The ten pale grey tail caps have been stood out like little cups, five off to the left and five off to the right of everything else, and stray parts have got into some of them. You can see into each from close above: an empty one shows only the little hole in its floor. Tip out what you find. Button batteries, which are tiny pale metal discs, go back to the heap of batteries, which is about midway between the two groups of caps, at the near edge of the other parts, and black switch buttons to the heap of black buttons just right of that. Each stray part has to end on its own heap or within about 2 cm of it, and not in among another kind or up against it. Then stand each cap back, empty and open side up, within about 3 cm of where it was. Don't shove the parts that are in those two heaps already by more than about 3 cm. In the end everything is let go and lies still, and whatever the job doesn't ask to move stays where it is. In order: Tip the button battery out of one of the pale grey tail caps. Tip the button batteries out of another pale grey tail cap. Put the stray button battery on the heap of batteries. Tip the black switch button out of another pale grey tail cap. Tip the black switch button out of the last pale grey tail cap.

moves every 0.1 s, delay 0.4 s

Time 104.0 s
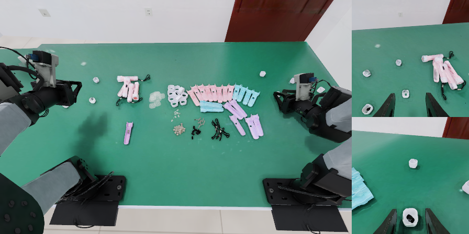C559 R603630358474532591596499528040 L413599344513546588599500486043

hold
R500500501501499500495
R500500501501499500495
R500500501500499500494
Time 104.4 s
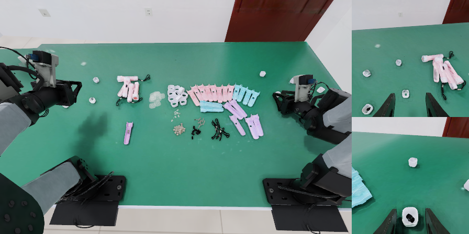C559 R603631358474533591596501527040 L413599344513546588599500486043

R501499501500500500494
R501499502500500500494
R501499502500500500494
R501499502501500499494
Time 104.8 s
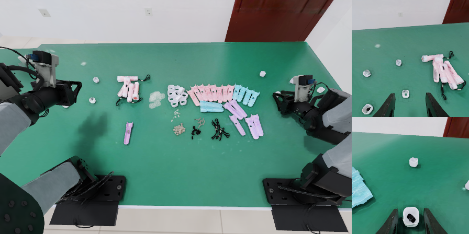C559 R603631358473532591596501528035 L413599344513546588599500486043

R501499502501500499494
R501499502500500500494
R501500501500500500494
R501499501500500500494
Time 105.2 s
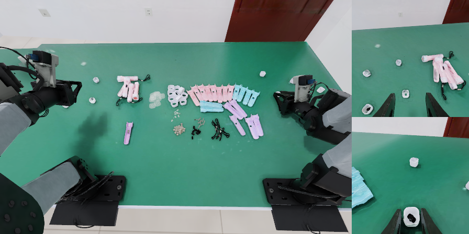C559 R603631358473532591596501528026 L413599344513546588599500486043

R501500501500500500494
R501500501500500500494
R501500501500500500495
R501500501500500500507
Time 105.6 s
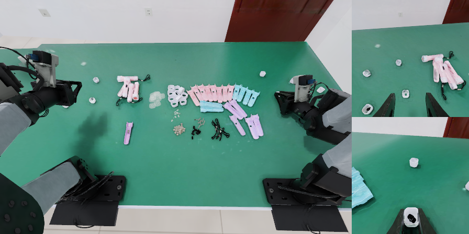C559 R603631358473532591596501528019 L413599344513546588599500486043

R502487503503500500500
R502475504506500501500
R498455503508498502500
R493439501509495502500
